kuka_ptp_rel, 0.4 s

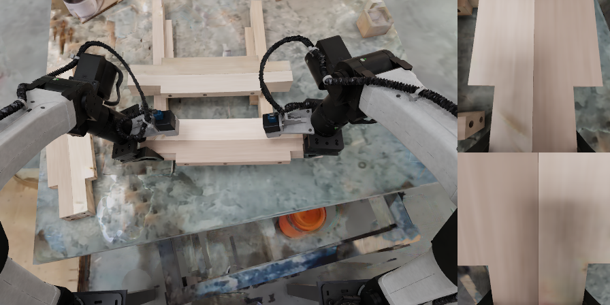R joints 17 102 80 -66 -6 -71, 314 -185 105, 0 12 -99, 100 -4 0, 56. L joints -12 106 71 -48 37 77, 325 128 83, -2 -61 -80, -100 4 0, 56. Camera 56 6 723, 36 -4 -93, -4 -100 3

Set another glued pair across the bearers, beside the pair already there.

R: PTP_REL {A1 1.79, A2 2.47, A3 3.12, A4 -0.48, A5 0.09, A6 1.04}
R: GRIP(44.4)
L: PTP_REL {A1 2.40, A2 0.28, A3 0.39, A4 -1.37, A5 0.15, A6 2.01}
L: GRIP(43.5)
